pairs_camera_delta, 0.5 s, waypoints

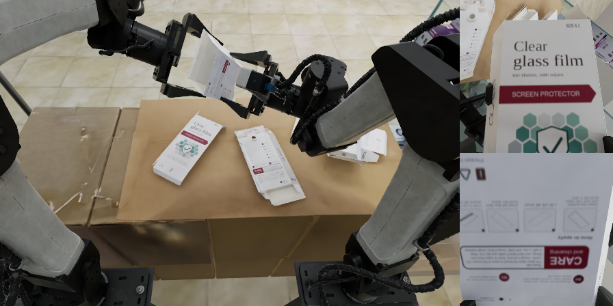R -3 -153 539, -92 -37 13, 34 -92 -20, 82. L -41 -158 504, 88 22 43, 33 -92 -20, 94. Camera 550, 2 -58 -82

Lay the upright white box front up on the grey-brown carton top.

R: position x=+0 y=+0 z=+0 rotation rx=+0.4 ry=+0.4 rz=+0.2 grip=-6 | L: position x=+10 y=+5 z=-4 rotation rx=-0.4 ry=+0.9 rz=+0.9
